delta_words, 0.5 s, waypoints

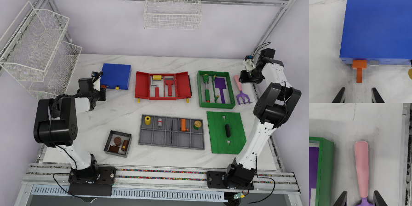R 525 780 619, 1 91 41, 100 -3 3, 33. L -278 803 549, 4 67 74, 100 0 -5, 32. Camera 853, 2 86 51, 100 -2 0

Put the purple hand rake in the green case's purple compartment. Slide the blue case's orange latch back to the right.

R right 7 down 15 away 5 tipaway 1 ccw 1 tipleft 1 open 1 L right 0 tipaway 0
